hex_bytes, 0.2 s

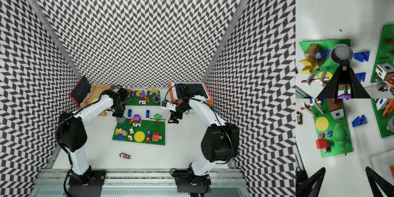R 147 641 373, -43 90 5, 29 8 95, 91. L -202 685 409, -5 99 10, 17 -9 98, 20. Camera 795, -1 77 64, 100 1 0

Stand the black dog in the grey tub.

80080080080080080002B81280983E8087F87B0E98
